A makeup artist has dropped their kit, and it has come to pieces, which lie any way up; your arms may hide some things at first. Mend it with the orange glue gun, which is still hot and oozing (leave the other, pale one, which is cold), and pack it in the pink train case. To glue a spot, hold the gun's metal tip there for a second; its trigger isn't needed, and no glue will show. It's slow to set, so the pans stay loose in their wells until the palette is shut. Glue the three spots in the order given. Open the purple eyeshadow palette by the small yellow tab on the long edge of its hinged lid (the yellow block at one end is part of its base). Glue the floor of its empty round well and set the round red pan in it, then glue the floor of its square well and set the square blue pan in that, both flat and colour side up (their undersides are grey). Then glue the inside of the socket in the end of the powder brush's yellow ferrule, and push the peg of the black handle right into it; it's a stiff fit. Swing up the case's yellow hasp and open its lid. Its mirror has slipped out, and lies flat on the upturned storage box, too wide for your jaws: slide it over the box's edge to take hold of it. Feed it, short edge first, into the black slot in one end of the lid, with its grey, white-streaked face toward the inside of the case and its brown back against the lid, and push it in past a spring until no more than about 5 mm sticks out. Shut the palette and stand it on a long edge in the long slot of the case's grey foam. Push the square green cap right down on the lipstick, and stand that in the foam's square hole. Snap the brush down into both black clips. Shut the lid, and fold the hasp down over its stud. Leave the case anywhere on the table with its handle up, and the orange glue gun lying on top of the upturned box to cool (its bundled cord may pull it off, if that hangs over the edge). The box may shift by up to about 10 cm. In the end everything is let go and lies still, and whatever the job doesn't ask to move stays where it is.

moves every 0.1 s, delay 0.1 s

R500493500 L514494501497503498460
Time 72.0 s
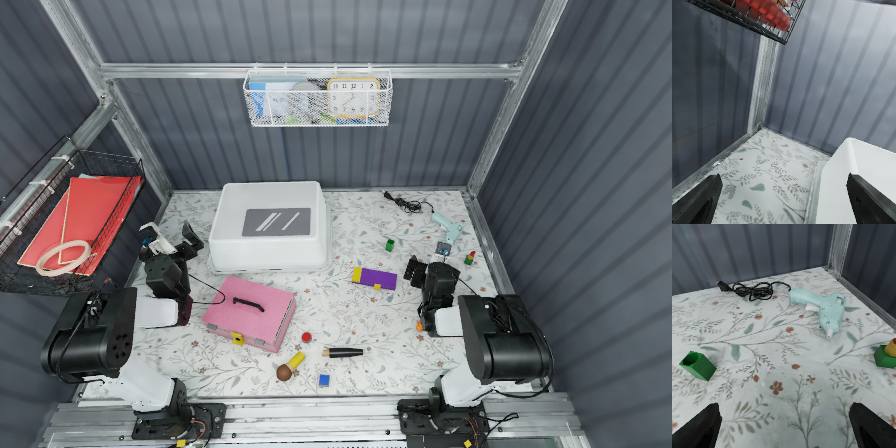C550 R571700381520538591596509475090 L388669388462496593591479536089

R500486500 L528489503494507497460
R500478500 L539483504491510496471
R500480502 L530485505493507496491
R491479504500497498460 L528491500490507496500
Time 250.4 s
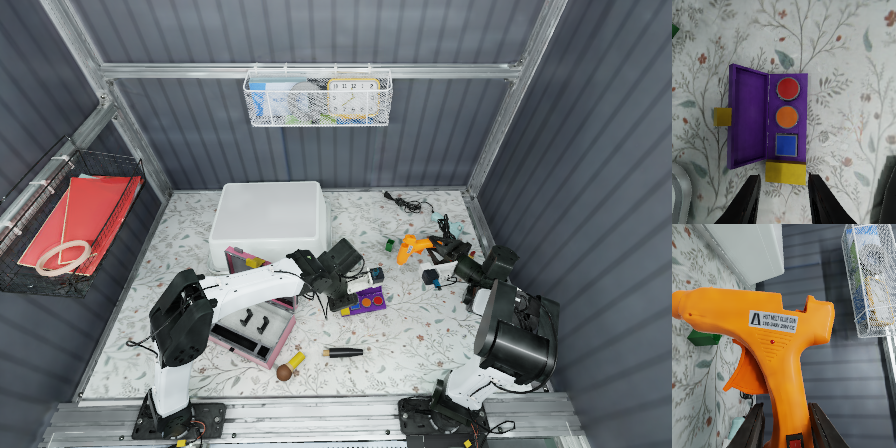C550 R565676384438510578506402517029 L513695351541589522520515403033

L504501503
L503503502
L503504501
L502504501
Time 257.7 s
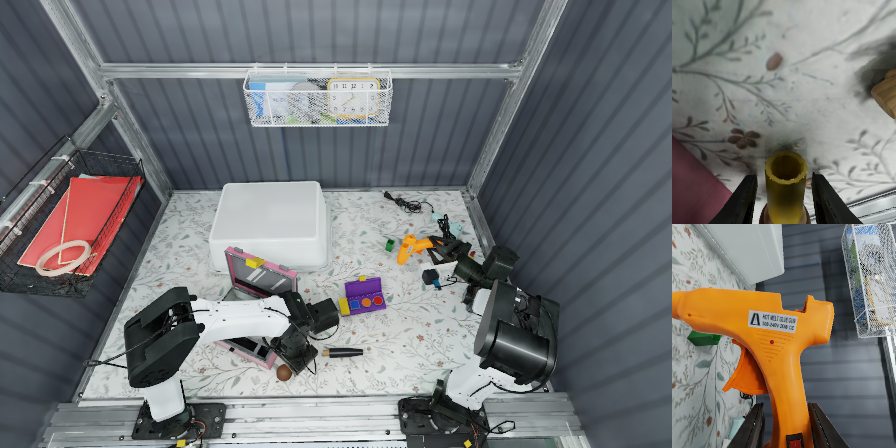C550 R565676384438510578506402517029 L474714313491599491574501433039

hold
hold
L500500500500500500462
L500500500500500500462
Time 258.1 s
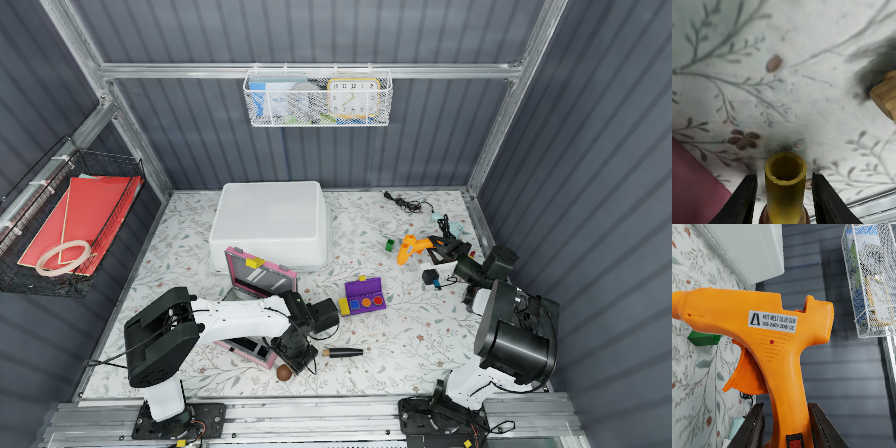C550 R565676384438510578506402517029 L474714313491599491574501433023

L500500500500500500478
L500500500500500500478
L500500500500500500478
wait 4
R496489493494501504490 L500486500
R493478486488503509490 L500472500
R488469476483504512490 L508457504501500496490
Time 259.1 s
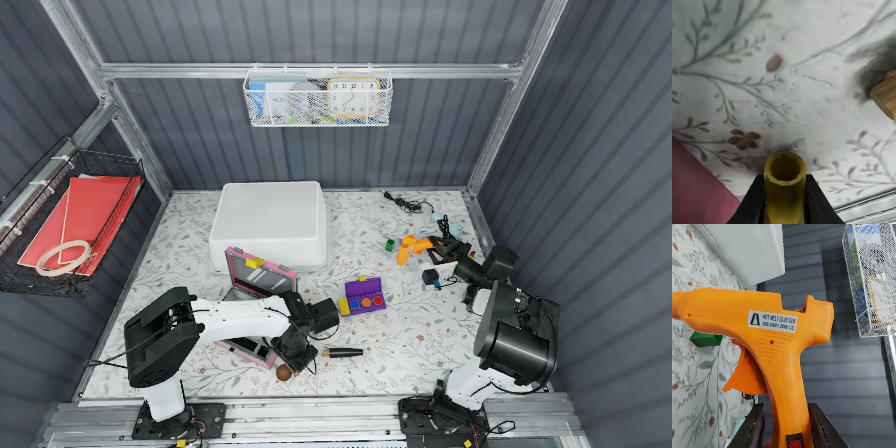C550 R565675382438512578508403521029 L474713313490599490574501433023

R486467470479506514490 L518444509503500491490
R486479467475507515490 L529449514505501485490
R485491466472507516490 L534461517506501482490
R486501471474506515490 L529475514504501484490
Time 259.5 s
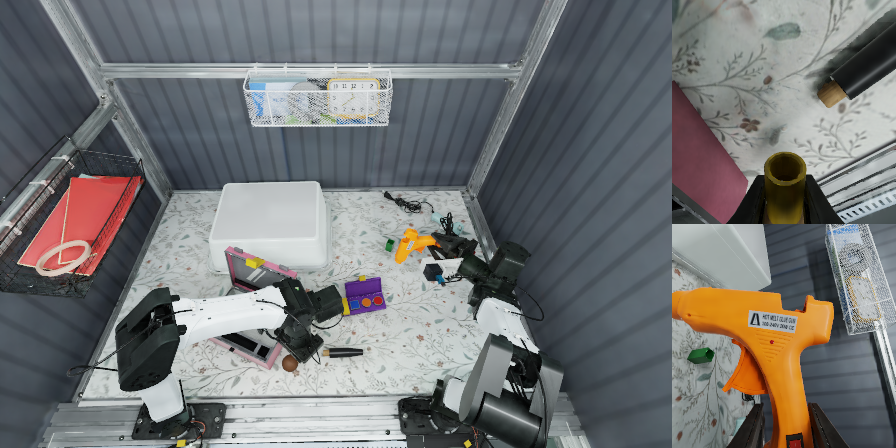C550 R561661373441515579518407531029 L481701317500600496574497433023

R485505468475506514490 L534478516505502483490
R484504464476506514490 L542474521507502479490
R485502464478505512490 L544473522507502478490
R489503475484504509490 L545470524508503476490
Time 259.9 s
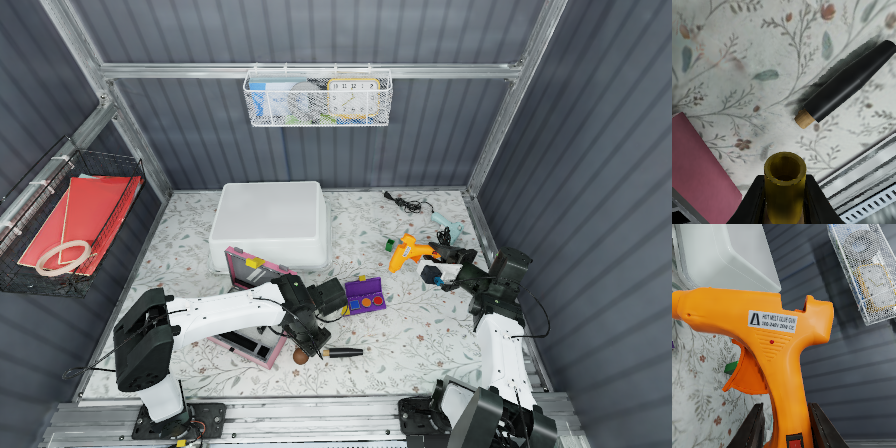C550 R557659363442522579530416546029 L489698320512599500572492431023

R494507488487503507490 L546467525508503476490
R497509495490502505490 L544466524508503477490
R498506498494501503490 L546461525509503475490
R498503499496501502490 L547459526510503474490
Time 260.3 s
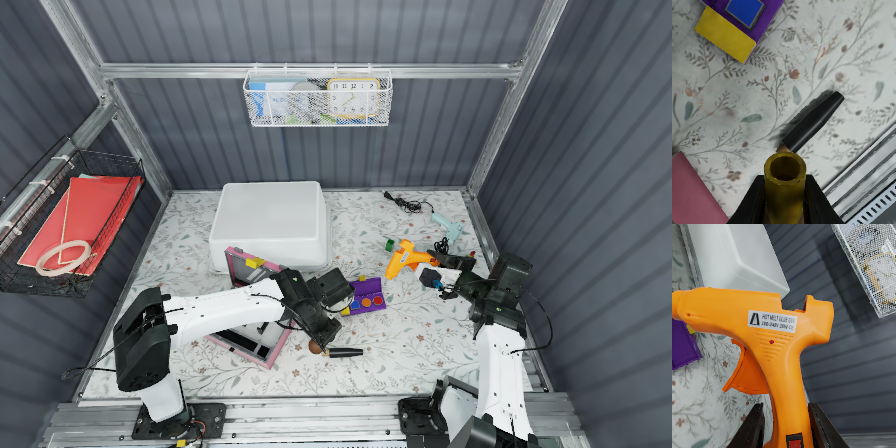C550 R555661360442527577535422552029 L498694325526596506569485429023

L542460524509503476490
L545459527511504474490
L548459528512504473490
R500498500 L542463525511504476490
